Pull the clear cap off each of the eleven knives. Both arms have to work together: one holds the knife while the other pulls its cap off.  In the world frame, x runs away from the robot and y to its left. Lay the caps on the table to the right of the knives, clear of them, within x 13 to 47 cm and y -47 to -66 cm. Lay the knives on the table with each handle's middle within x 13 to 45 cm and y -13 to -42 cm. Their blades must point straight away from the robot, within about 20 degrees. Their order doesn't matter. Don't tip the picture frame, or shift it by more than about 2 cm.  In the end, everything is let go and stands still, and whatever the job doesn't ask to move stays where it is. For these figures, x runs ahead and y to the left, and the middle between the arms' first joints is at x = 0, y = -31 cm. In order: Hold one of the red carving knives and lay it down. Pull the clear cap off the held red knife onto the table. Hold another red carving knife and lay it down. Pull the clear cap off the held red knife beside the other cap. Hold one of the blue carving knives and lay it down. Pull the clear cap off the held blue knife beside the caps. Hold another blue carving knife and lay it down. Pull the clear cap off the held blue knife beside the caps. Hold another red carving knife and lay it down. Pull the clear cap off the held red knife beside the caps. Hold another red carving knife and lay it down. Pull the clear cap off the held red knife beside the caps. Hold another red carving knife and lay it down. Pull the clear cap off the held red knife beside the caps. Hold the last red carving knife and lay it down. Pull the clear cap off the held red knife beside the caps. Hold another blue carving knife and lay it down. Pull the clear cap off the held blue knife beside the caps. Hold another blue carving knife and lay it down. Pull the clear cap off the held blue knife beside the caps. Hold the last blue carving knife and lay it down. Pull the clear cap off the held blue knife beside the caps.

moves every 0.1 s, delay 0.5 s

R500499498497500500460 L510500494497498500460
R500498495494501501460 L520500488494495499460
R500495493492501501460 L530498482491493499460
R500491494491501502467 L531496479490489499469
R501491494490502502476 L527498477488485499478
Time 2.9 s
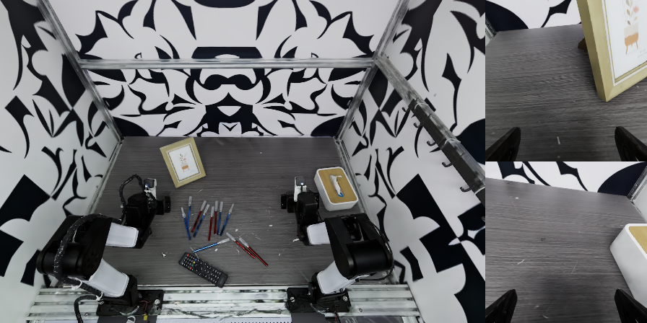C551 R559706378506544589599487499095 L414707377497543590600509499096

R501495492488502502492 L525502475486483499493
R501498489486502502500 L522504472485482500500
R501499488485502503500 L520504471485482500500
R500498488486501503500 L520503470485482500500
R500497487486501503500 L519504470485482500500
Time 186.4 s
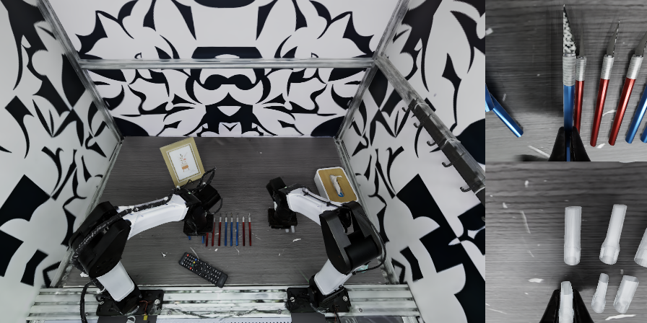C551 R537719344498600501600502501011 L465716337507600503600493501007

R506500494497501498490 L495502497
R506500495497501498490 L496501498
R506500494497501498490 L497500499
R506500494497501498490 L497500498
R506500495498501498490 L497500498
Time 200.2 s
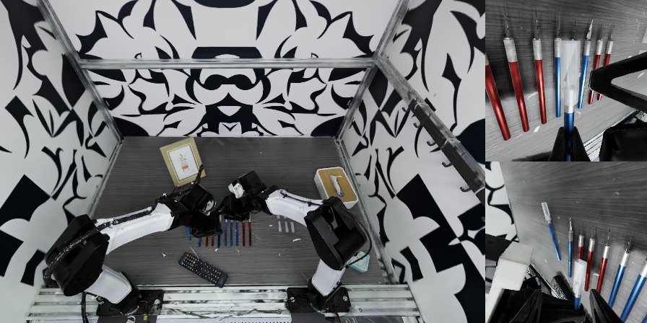C551 R480700348424565498565576500046 L482706334552585503585448504007

R502514502 L505491500502500496494
R502514502 L505491500502501496494
R502514501 L504491500502501496494
R502514501 L504492500502501496494
R502514501 L504492500502501497494
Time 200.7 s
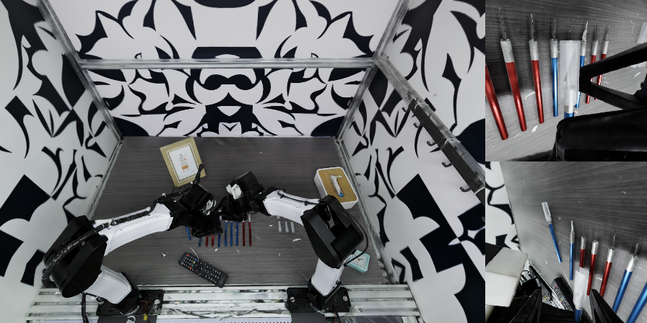C551 R479701348423564498564577500046 L482705334554584504584446503007

R503514501 L504492500502501497494
R503514502 L504492500502501497494
R503514501 L504492500502501497494
R503514501 L504491500502501497494
R503514501 L504492500502501497494
R503514501 L504492500502501497494
R503514501 L504493500502500497494
R503512501 L504493500502500497494
R502508501 L503493500502500497494
R500502502 L503494500
L503495500
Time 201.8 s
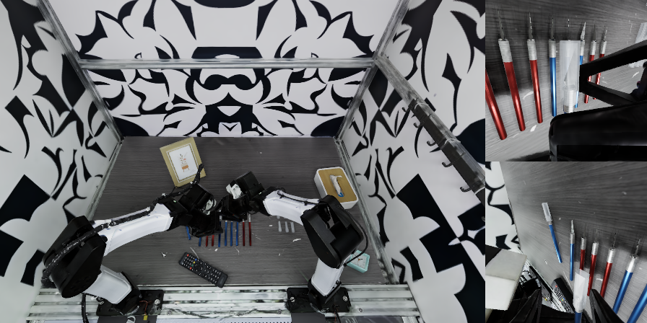C551 R479701348423564498564577500046 L482705334554584504584446503007

L503495500
L503495500
L502495500
L503495500
L503495500
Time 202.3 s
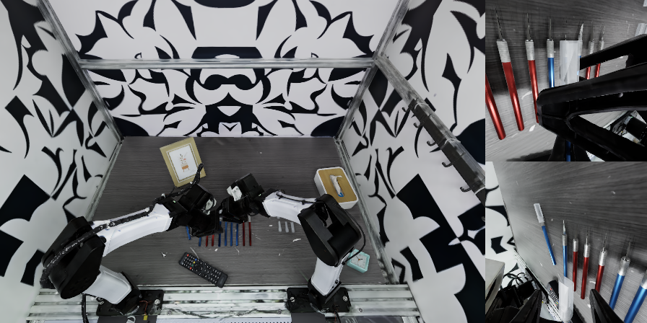C551 R479704348424565499565576499046 L483704334555583505583445503007

L502495500
R500502500500500500460 L502497500
R499503501500500500460 L501498500
R499503501500500500474 L501498500
R499502501500500501489 L502497501
R500501501500501501490 L502496501
R500500501500501501490 L503495501
R500500505 L503495498
R501500508 L503495496
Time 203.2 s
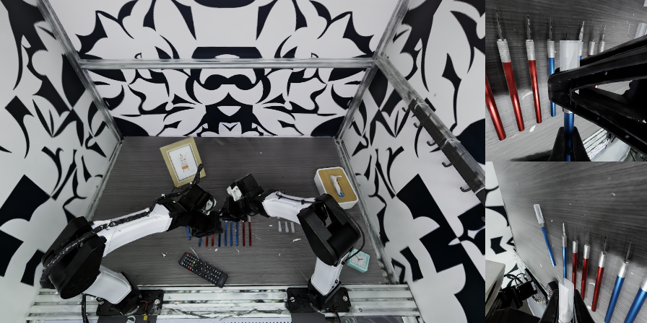C551 R479705348425566499566575500011 L482705334555583505583445503007

R500500515 L503495491
R500498521 L503494487
R500497527 L504492483502502498494
R503496532 L505492479502504498494
R516497514500501495490 L498493492502502501494
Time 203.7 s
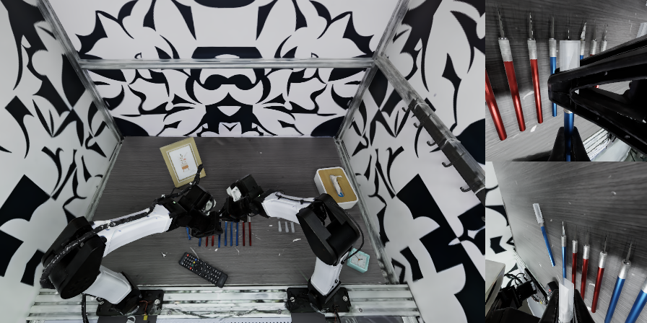C551 R479705348424565498565576500012 L482705334555584505584445503007

R530499498500499490490 L489496502502500506494
R528499491500499490490 L488499505501499506494
R535495488501499489490 L483498508502499510494
R540493484501499488490 L479497512503499512494
R545495482501499486490 L476497514503499514494
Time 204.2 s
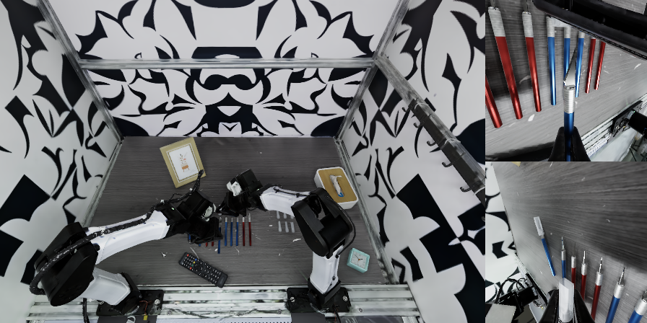C551 R478706355424565499565576499012 L483704328555583504583445502007

R549497481500500485490 L472500513502500516494
R550499479500499484490 L469503511501500518494
R550500478499499483490 L469505510500501519494
R551500478499499483490 L468505510500501519494
R551500477500499483490 L467505510500501519494
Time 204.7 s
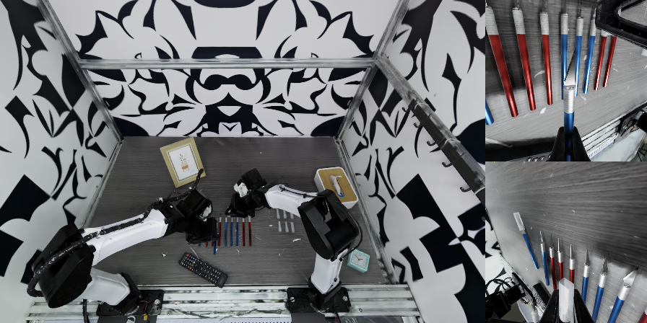C551 R489708353433574499574567499012 L478704328548588504588452502007

R550501477499499483490 L468504509501500519494
R551500476499499483490 L467504509500500519494
R551500477499499482490 L467503510500501519494
R551500476499499483490 L467503511500500519494
R551500476499499483490 L471510511500501518494
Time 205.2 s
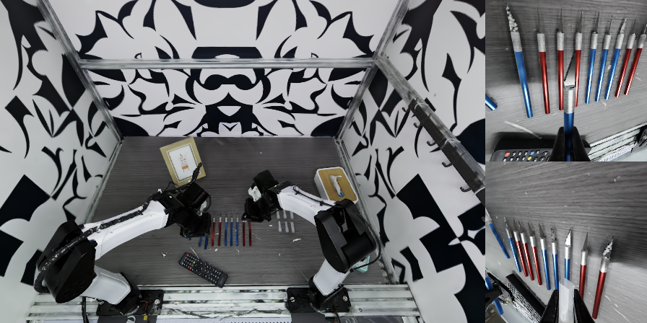C551 R505708347447585499585553499012 L469704332533594504594467502007

R552501475498499482490 L475517511500501517494
R550501475498499483490 L477521511500501515494
R551501474498498482490 L485524511501500511494
R552500474498498482490 L492526511502500508494
R550500475498499483490 L496528509502500505494
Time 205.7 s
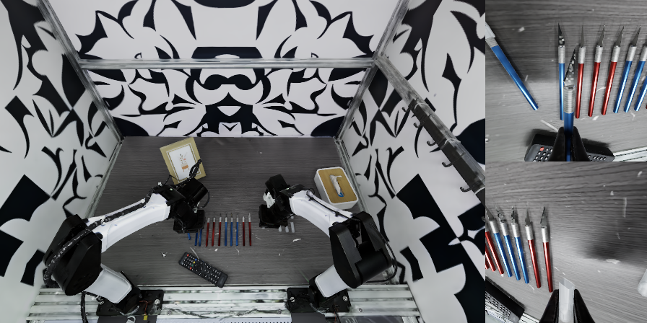C551 R522709342465594501594535500012 L460705336515599504599485502007

R544505477497499485490 L496524507501500504494
R537509479497499487490 L496517506501500504494
R529510481497498489490 L497512506501500503494
R524508485498499491490 L496510504501500503494
R519505490500499493490 L495509502500500504494
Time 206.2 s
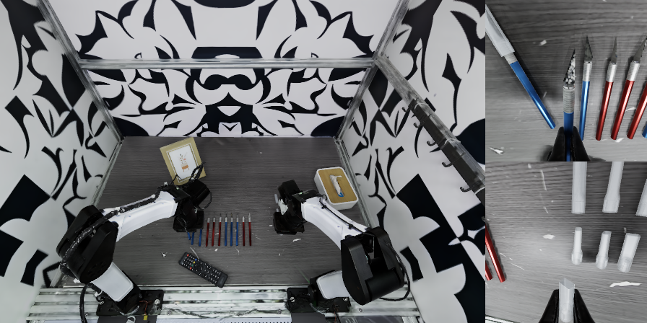C551 R539711336483599502599517500012 L456713339504600504600496502007

R514502493500500495490 L493508501500500504494
R510502495500500497490 L493507500500500504494
R507503496 L493506500500500504494
R506505495 L492506499499500505494
R505507494 L492505499499500505494
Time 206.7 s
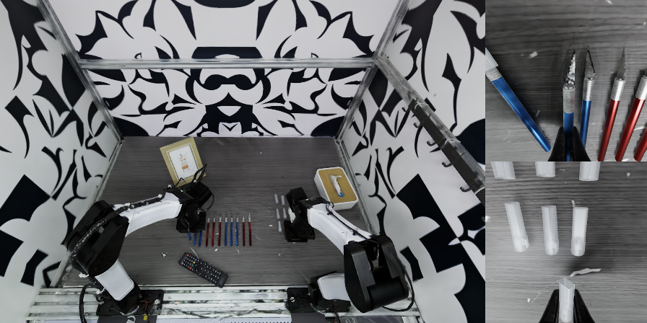C551 R550715330496600499600504501012 L457718340504600505600496502007

R505508495 L492505499499500505494
R505506495 L492505499499500504494
R505503495 L492505499499500504494
R505501495 L492505499499500504494
R505500494 L493505499499500504494
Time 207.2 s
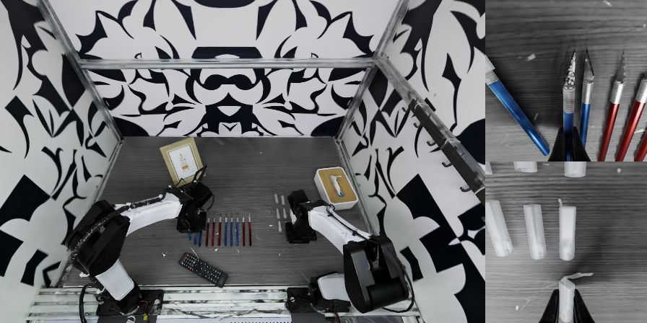C551 R552717330499600500600501501012 L457718341504600505600496502007

R505500493 L492505499499500504494
R505500493 L493504499499500504494
R505500493497500498490 L493504499500500504494
R505500492497500498490 L493504499499500504494
R505500492497500498490 L493504499499500504494
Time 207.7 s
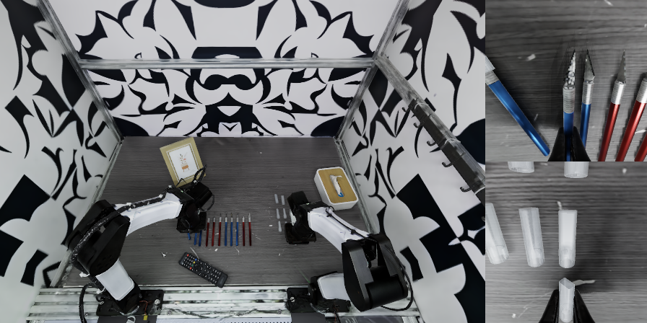C551 R552719330498600501600502501012 L457719341504600505600496501007

R505500493 L494504499499500504494
R504500493 L494503499499500504494
R504500492 L494503499500500503494
R504499493 L494502499500500503494
R505499493 L494503499500500503494
R505499493 L495502499500500503494
R504499493 L495502500500500503494
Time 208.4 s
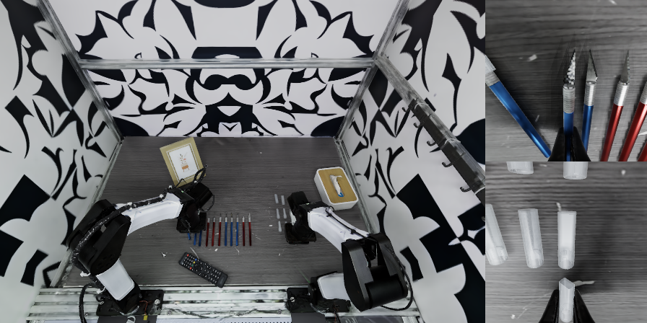C551 R552719330499600501600501502012 L457719341503600505600497501007

R504499493 L495502500
R504499493 L495502500
R505499493 L495502500
R504499493 L495502500
R504499493 L495502499
R504499493 L496502499
R504499493 L497502498
R504499493 L497502498
R504499493 L498501498
R504499493 L498501498
R504499493498501499514 L498501498498500501515
